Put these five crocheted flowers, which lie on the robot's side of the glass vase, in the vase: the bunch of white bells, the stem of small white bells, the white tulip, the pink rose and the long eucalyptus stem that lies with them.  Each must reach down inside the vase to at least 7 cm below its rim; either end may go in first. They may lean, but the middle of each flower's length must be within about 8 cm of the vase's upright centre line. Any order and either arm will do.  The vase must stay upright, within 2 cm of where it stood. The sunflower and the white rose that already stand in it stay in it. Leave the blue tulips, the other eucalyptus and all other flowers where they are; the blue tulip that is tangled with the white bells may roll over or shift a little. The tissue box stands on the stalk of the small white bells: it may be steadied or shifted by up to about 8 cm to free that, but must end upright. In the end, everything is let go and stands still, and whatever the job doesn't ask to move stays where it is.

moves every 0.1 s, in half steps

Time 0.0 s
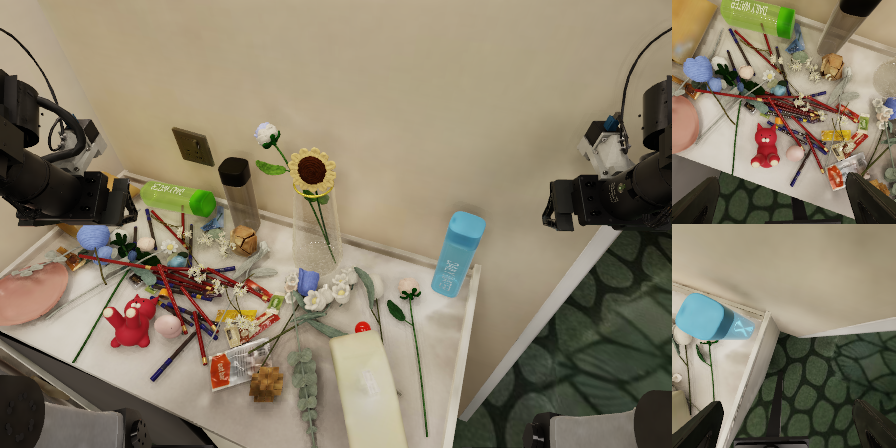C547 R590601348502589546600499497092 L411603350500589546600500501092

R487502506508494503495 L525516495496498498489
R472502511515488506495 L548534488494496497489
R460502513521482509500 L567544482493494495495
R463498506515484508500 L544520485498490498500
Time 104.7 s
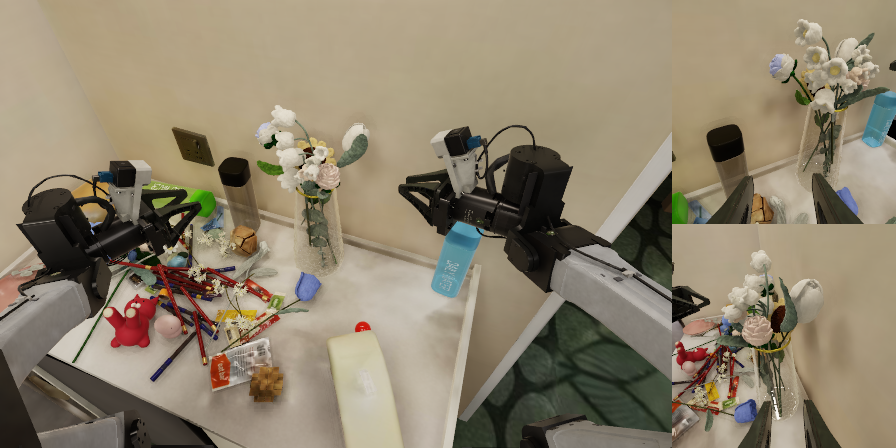C547 R527600367421517559561504579024 L438609367570505571572497430044

R499492496
R499494496
R498496498
hold
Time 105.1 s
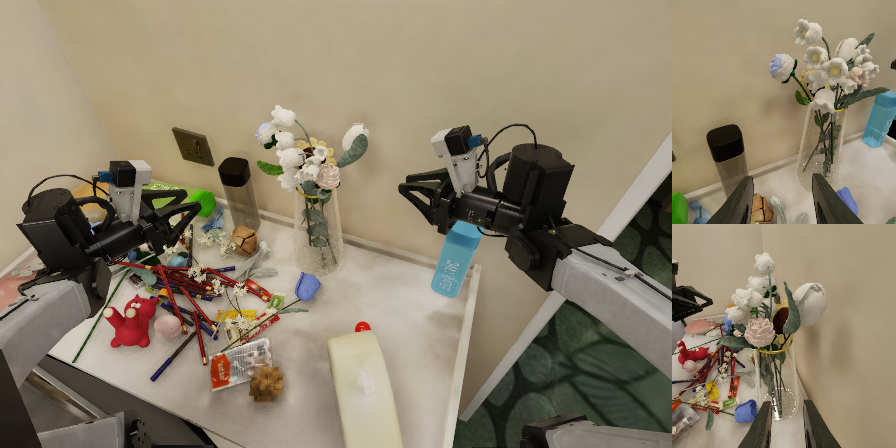C547 R527600367421516559560503580024 L438609367570505571572497430044

hold
hold
hold
hold
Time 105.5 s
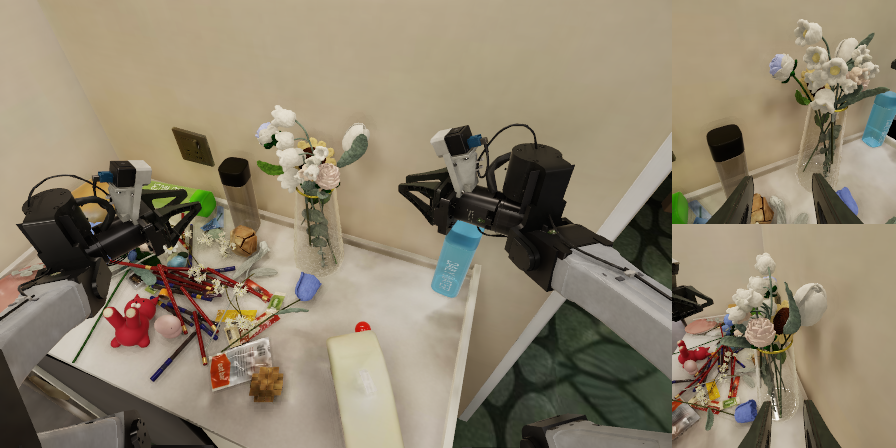C547 R527599367421516558560503580024 L438609367570505571572497430044

hold
hold
hold
hold
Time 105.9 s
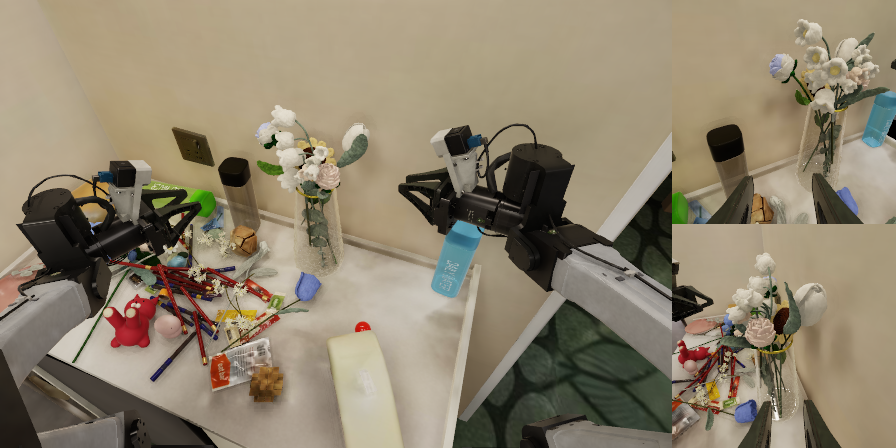C547 R527599367421516558560503580024 L438609367570505571572497430044

hold
hold
hold
hold
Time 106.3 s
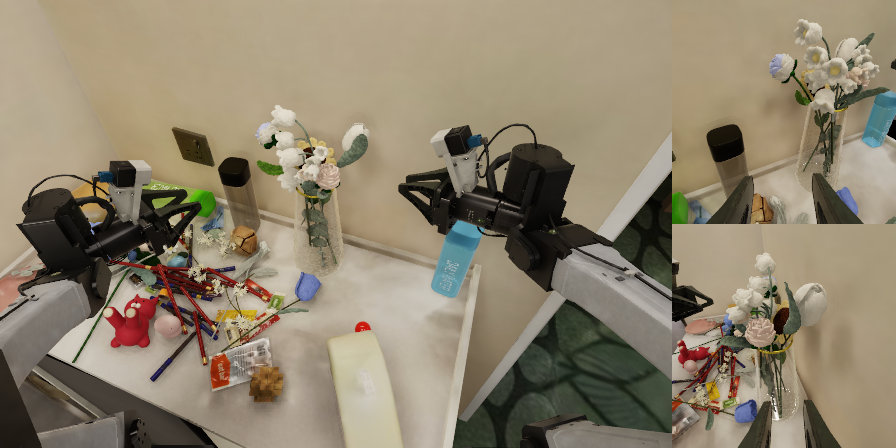C547 R527599367421516558560503580024 L438609367570505571572497430044

done
